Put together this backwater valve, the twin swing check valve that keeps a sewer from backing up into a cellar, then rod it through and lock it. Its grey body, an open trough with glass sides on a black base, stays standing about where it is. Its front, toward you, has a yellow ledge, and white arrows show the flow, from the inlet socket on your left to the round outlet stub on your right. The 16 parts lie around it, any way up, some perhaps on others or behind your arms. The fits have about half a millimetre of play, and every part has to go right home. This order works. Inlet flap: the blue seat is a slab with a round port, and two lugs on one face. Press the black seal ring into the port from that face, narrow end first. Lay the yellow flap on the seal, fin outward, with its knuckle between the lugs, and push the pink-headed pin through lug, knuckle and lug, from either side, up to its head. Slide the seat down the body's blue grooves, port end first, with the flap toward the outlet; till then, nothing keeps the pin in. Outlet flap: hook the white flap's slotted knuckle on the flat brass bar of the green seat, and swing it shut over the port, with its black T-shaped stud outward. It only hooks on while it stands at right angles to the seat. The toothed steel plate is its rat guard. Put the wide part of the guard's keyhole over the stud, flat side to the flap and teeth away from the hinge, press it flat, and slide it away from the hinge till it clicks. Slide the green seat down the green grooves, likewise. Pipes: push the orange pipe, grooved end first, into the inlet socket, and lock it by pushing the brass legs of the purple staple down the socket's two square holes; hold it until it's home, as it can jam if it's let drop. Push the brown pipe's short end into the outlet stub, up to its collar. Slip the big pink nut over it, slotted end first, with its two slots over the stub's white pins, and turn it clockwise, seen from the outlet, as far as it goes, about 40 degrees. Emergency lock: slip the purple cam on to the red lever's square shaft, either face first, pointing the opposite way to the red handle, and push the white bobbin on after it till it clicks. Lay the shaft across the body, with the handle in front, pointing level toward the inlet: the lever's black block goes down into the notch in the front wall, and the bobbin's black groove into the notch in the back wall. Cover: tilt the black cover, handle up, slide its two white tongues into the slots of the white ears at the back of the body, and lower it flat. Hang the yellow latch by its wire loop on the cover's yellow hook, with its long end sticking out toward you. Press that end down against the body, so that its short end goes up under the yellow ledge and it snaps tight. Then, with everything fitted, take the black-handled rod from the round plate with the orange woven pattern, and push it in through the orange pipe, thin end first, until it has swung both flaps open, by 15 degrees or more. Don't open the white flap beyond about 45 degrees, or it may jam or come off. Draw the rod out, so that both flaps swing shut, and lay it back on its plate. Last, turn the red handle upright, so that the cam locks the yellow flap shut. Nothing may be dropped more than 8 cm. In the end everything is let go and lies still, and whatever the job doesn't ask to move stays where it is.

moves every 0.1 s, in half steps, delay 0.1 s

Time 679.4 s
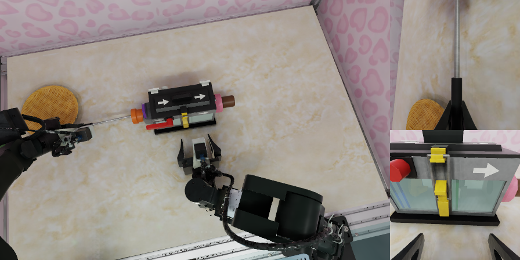C574 R504685298483521596598498518078 L421682307543571556517555418011

L550510503492502499491
L553508502494498501490
L550508503494496501490
L546510503495494503490
